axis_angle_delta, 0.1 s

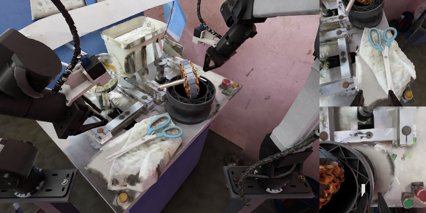R 350 -196 136, 25 35 -90, 73 -68 -6, 14. L 71 110 198, 39 -57 -72, -83 -57 0, 33. Camera -204 -16 506, 70 -2 -71, -2 -100 1

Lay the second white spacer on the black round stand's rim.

right position: 2.1 -2.7 1.1; rotation: -0.39 0.26 0.89 8.0; gripper: 1.4
left position: 0.0 0.0 0.0; rotation: 0.99 -0.14 0.06 0.1; gripper: 3.4
